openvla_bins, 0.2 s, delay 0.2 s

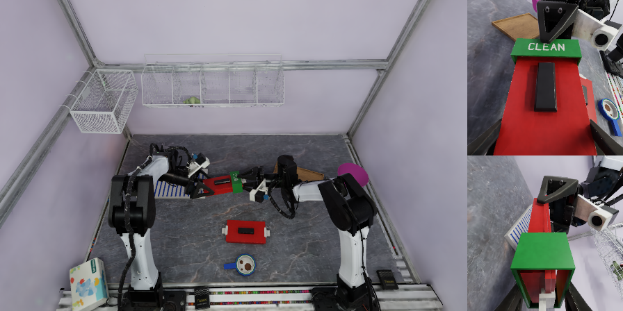R 29 99 912, -99 3 13, -9 -88 -46, 40. L -92 115 901, 90 30 32, 16 46 -87, 83. Camera 894, 1 -64 -77

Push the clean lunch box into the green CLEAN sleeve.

128 128 128 128 128 128 0 132 127 128 128 126 129 111
